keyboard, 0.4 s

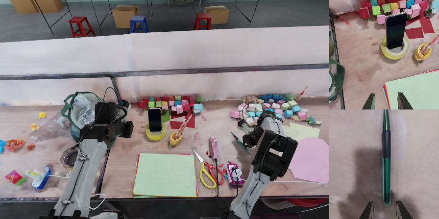R 445 815 461, -7 99 12, 91 1 42, 30. L -175 587 426, 21 75 63, 97 -6 -25, 30. Camera 860, -2 74 67, 100 2 0

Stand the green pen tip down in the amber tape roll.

R> w1 L> a45 r21 s24 k5 q7 j2
